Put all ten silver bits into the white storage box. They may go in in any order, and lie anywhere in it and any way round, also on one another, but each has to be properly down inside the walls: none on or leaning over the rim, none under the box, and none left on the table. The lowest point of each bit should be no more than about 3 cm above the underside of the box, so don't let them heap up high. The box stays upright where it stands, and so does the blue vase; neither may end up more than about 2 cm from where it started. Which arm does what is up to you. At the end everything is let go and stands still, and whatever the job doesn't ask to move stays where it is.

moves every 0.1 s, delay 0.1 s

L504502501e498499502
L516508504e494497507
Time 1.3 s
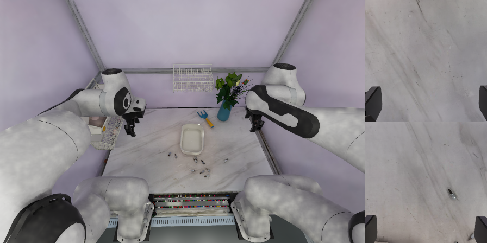C550 R592647363500600501500501400085e593563244 L440651360500600496499496400085e439563245

L534517508501502500500e488494514
L557529510e482490525
L578542507500503501500e480487537
L595553499500503501500e482485547
L605560488500503501500e487484554
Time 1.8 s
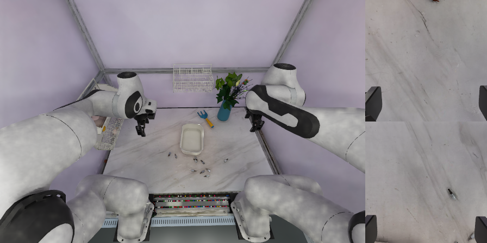C550 R592647363500600501500501400085e593563244 L459658362499600499495499400085e435561251

L610563474500503500500e495485558
L608564460500503500500e504487558
L601563448499503500500e513489555
L590559439499502499500e521492550
L575555436499502499500e525494542
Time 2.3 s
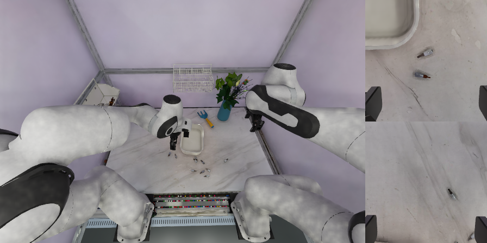C550 R592647363500600501500501400085e593563244 L502681345499600501487500401085e434556269

L559548439e526497533
L542539448499500499500e524498525
L527528463e519499517
L513518479e512500510
L505511491
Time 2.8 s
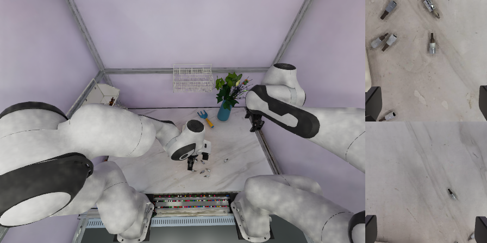C550 R592647363500600501500501400085e593563244 L516691330499600500484500401085e439556277

L501507496
L500506497
L499506497
L499506497
L499506497
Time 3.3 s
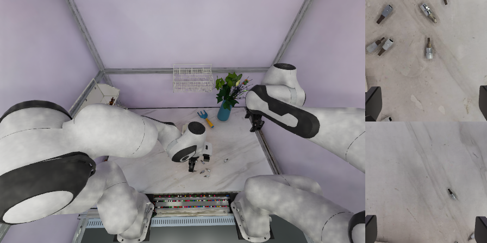C550 R592647363500600501500501400085e593563244 L516691329500600500485500401085e441555278

L499505498
L500503498
hold
hold
hold
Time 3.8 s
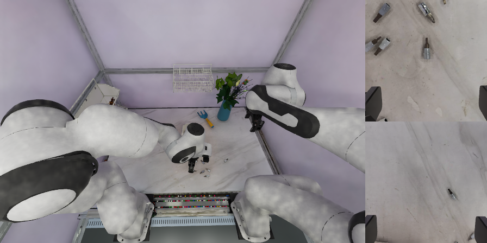C550 R592647363500600501500501400085e593563244 L516693329500600500487500401085e441556279

hold
hold
L502514501500500500460
L505529501500500500460
L507546501500501500460
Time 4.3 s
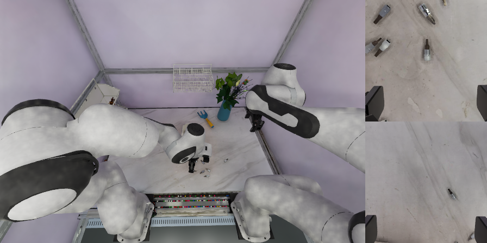C550 R592647363500600501500501400085e593563244 L516694329501600500487501401071e444556281

L507558500500501501462
L507553500499501502473
L506544500499500502482
L507527502499501502493
L508513504
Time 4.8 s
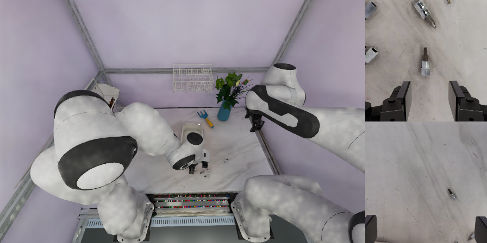C550 R592647363500600501500501400085e593563244 L517711328500600500487500401034e457558290

L509504504
L508500504
L507499503
L505499502
L504500502
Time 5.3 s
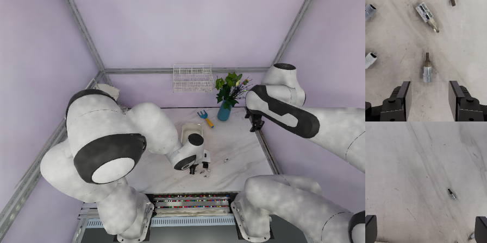C550 R592647363500600501500501400085e593563244 L518712329501600500487500401034e460559292

L502501501
hold
hold
hold
hold
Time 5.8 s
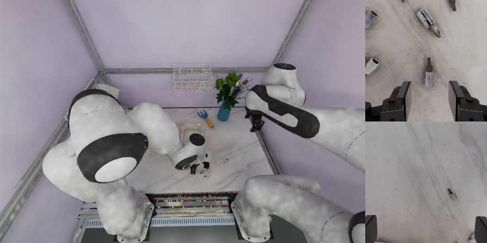C550 R592647363500600501500501400085e593563244 L519712329500600500485500401034e461560292

L498499500
L498499500
hold
hold
hold
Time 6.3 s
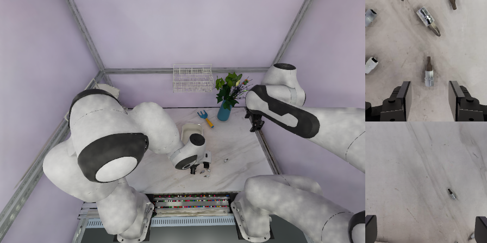C550 R592647363500600501500501400085e593563244 L519713329500600500486499401034e461560293

hold
hold
L501506500501498500500
L502514500501497500500
L502521500
L503527501
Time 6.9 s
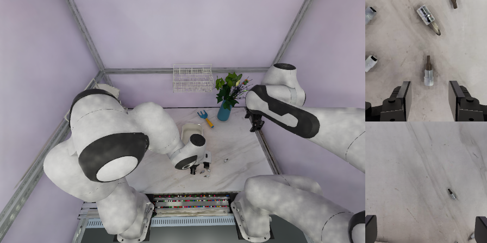C550 R592647363500600501500501400085e593563244 L518714329499600500488500401034e463560294

L503526502
L504523503
L504516503
L504510504
L504506504
